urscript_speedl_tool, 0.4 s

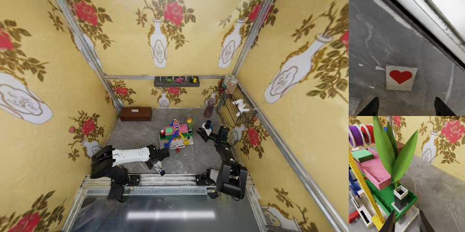R 191 698 443, -75 24 62, 63 -5 78, 30. L -157 836 248, -13 98 13, -78 -2 -63, 69. Camera 893, 0 76 65, 100 1 0

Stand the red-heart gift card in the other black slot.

speedl(in_tool([0.000, 0.000, 0.000, 0.00, 0.00, 0.00]), a=5) # right
rq_move(173) # right
speedl(in_tool([0.004, -0.003, -0.003, 0.04, -0.02, 0.13]), a=5) # left
rq_move(64) # left
